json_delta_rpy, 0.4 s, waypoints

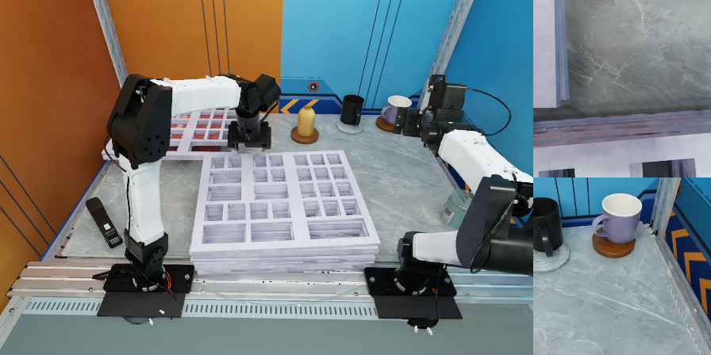R 334 -369 242, 89 -23 -39, -23 -97 4, 93. L 345 83 135, 42 1 -91, 0 -100 -1, 70. Camera -385 33 676, 74 0 -67, 1 -100 1

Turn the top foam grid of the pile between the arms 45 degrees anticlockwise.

{"right": {"position": {"x": 0.0, "y": 0.1, "z": 0.1}, "rotation": {"roll": 0.0, "pitch": -0.1, "yaw": 0.1}}, "left": {"position": {"x": -127.7, "y": -105.3, "z": 10.8}, "rotation": {"roll": 0.0, "pitch": -2.1, "yaw": 4.7}}}
